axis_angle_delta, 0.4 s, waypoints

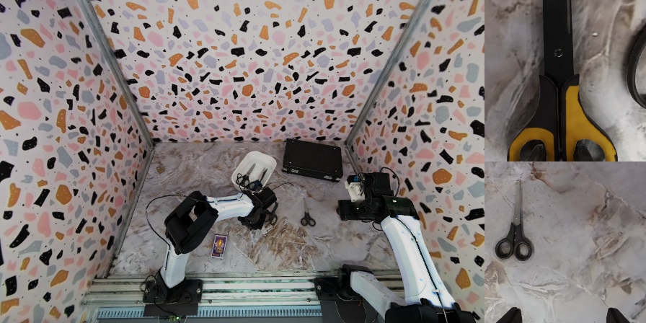R 217 -326 186, 42 -1 -91, -1 -100 0, 60. L 250 14 17, 17 -5 -98, -41 -91 -3, 20. Camera -134 66 880, 65 -1 -76, -1 -100 0

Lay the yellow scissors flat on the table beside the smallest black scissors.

right position: 0.0 0.0 0.0; gripper: 6.0
left position: 0.0 0.1 0.0; rotation: 0.87 0.19 -0.45 0.2; gripper: 3.0
